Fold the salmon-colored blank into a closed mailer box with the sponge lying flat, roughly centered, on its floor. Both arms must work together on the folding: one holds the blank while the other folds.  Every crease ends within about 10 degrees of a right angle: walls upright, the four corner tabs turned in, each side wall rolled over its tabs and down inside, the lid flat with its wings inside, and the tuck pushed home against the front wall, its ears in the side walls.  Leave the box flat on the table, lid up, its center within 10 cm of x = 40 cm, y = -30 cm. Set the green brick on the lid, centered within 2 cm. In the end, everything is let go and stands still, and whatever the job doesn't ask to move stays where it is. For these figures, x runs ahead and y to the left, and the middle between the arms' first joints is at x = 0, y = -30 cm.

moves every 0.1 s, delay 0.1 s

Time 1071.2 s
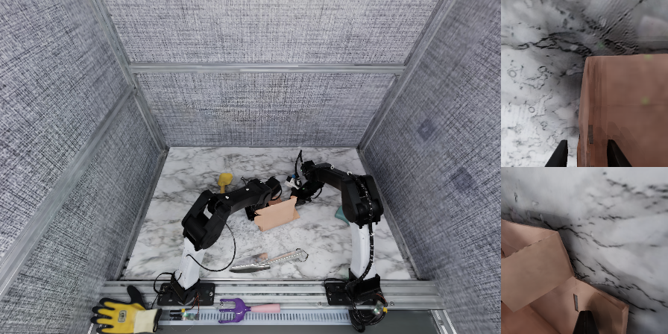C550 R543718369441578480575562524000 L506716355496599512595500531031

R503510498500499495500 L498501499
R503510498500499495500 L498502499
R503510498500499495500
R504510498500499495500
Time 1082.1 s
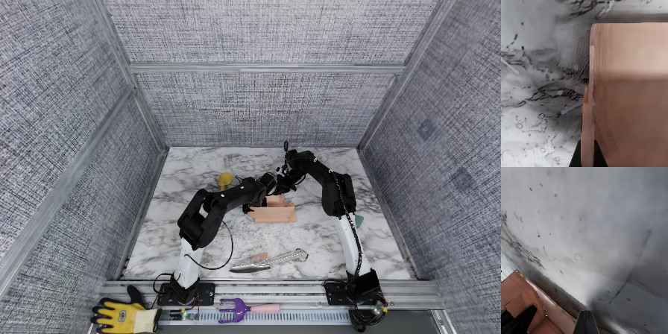C550 R529717385440577477579561501000 L504717362499598519600501500005

R499489488
R499490486
R499492485
R500494486
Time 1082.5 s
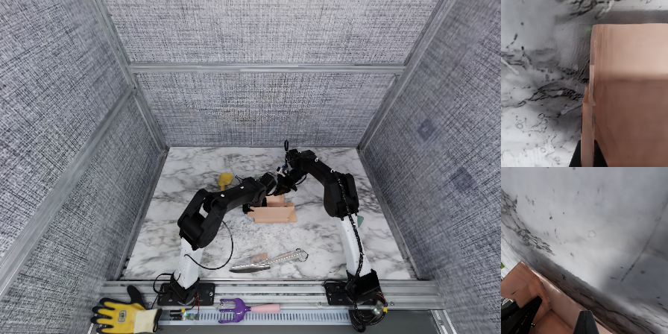C550 R529714382441577477579561501000 L504717362499598519600501500005

R500496489
R500498490
R499499489
R499499489
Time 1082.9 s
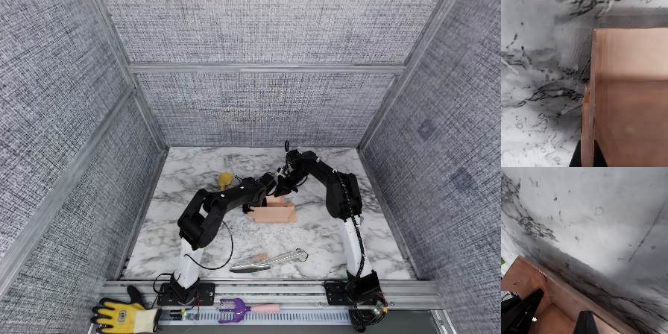C550 R529713380440577477579561501000 L504717362499598519600501500005

R499500488
R499501489
R499500492
R500500495
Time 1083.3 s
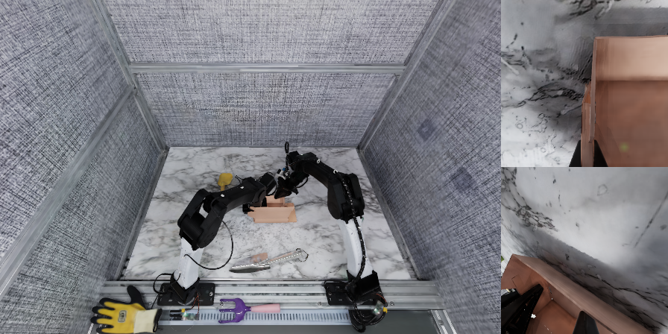C550 R529713377441577476579561501000 L504717362499598519600501500005

R500500497
R500500497
R500500497
R500500497
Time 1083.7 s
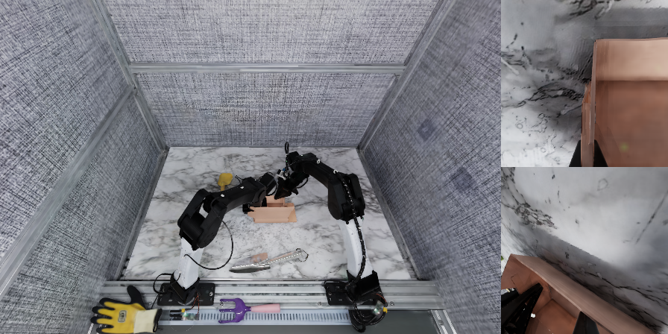C550 R529713377441577477579561501000 L504717362499598519600501500005

R500500498
hold
hold
hold
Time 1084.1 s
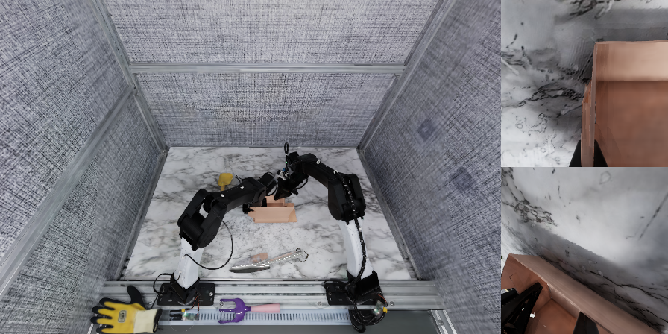C550 R528713376441578477580560501000 L504717362499598519600501500005

hold
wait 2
R498493500
R496486500
R496484503
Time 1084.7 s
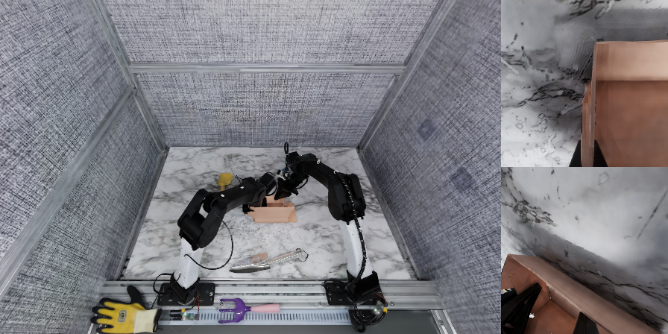C550 R529712376442578477580560501000 L504717362499598519600501500005

R495483508
R497487517
R498495522
R500507520496500499500
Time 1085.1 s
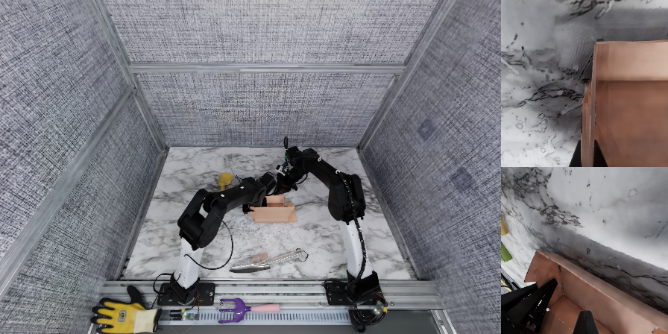C550 R526703381440578482579562505000 L504717362499598519600501500005

R503521514493500498500
R505530505491499498500
R506530502493500498500
R506534500495500499500
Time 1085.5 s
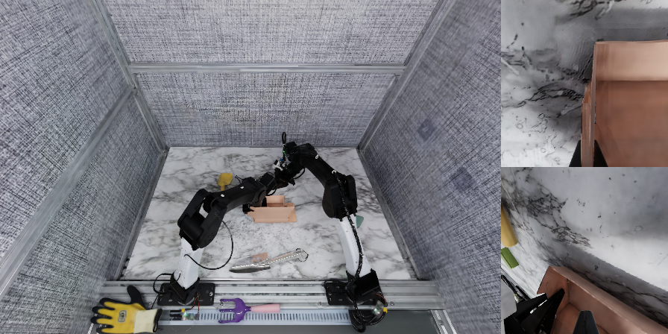C550 R525706385441578479579561503000 L503717362499598519600501500005

R505539499496500499500
R504535500497499499500
R503525503
R502519500
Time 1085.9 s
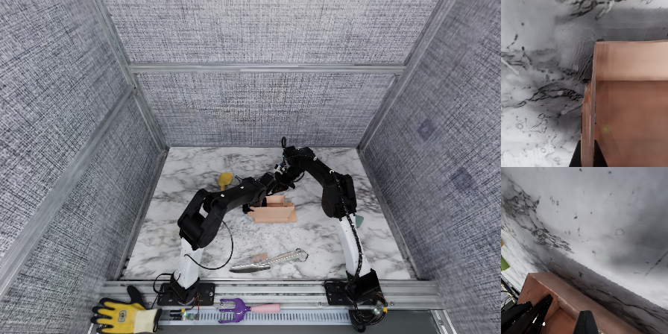C550 R526711384442578478580560502000 L503717362499598519600501500005

R503519493
R503517489
R502505491
R501493495
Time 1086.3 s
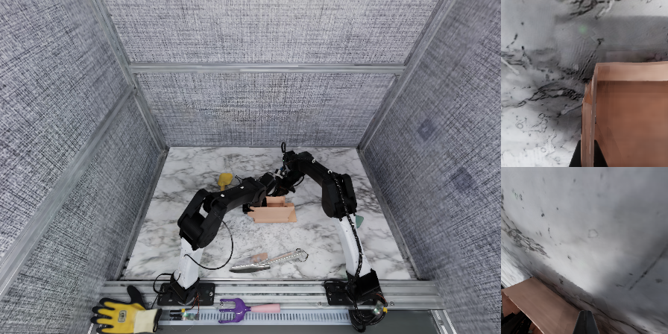C550 R527717380443578475581559500000 L503717362499598519600501500005

R501490496503500502500
R500492494
R499495493
R499498494
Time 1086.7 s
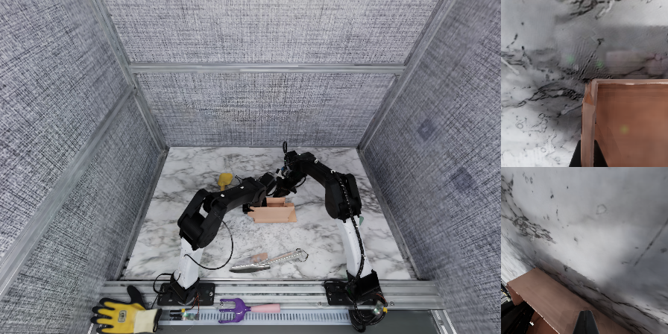C550 R528714379442578477580560501000 L503717362499598519600501500005

R498498493
R498497492
R498497493
R498497494
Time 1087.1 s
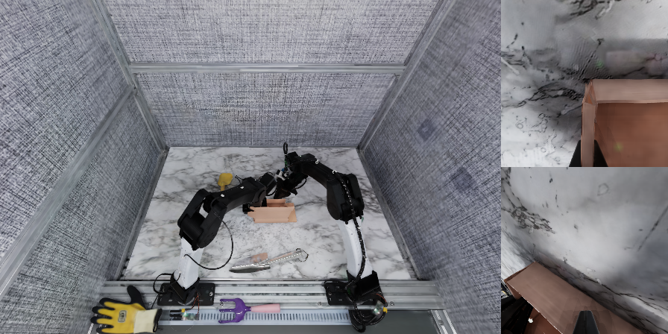C550 R528713376442578477580560501000 L503717362499598519600501500005

R498498495
R499499496
R499499496
R499499495
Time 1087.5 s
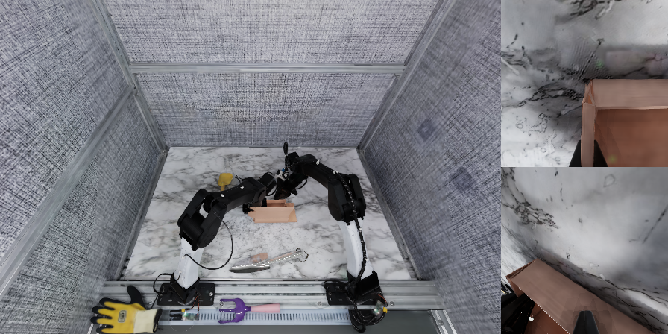C550 R528713376442578478580560502000 L503717362499598519600501500005

R499500495
R499500496
R499500496
R499500496
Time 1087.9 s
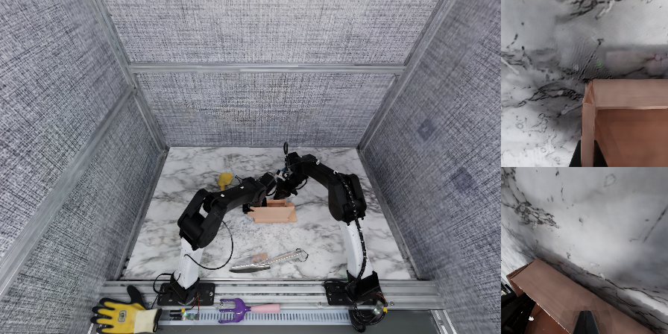C550 R528713376442578478580560502000 L503717362499598519600501500005

R499500497
R498500497
R499500497
R499500497
R499500497
R499500497
R499500498
R499500498
R499500498
R499500498
R499500498
R499500498
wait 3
R503498506
R507496512
R512489513500500497514
R517491515502501492506
R522493513503501484514
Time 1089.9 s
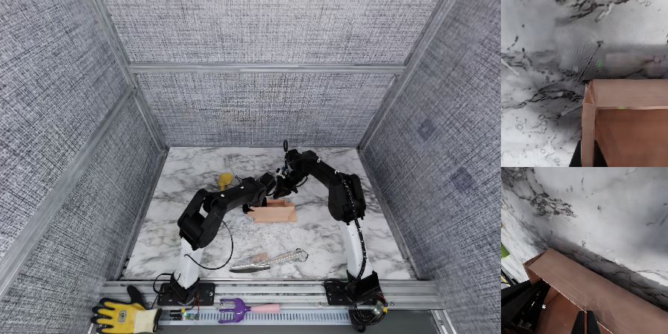C550 R527706375441577475580561500009 L504717362499598520600501500005

R527494512505501477508 L499501498
R530499507507502472522 L499501498
R532506498507502470515 L499501498
R532509491507502468524 L499501498
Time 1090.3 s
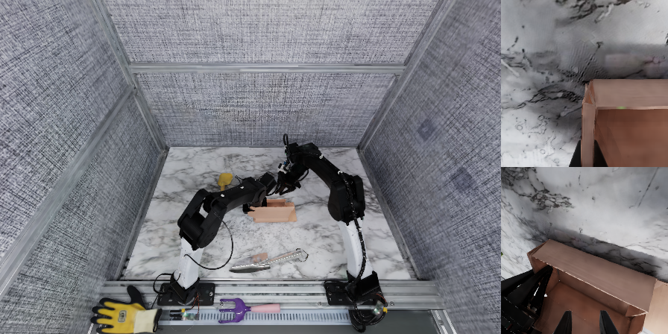C550 R531703374457587476589545501030 L504717362499598520600501500005

R533501491510502468516 L499501498
R528497502512503476509
R527498505513503477511
R526503507512503478511
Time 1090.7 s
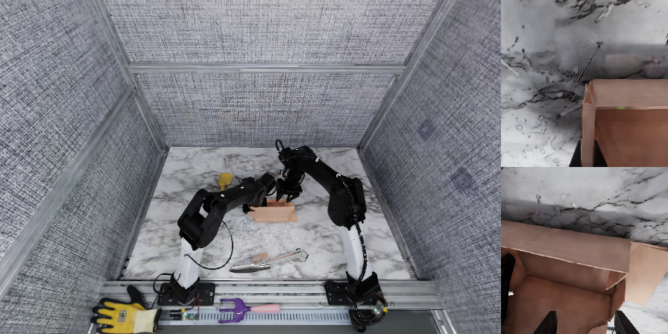C550 R536702366478595477597524503050 L504717362499598520600501500005

R525505505511503478506 L499501498
R520504509510502483500
R517504512510502489500
R516504514510503493500
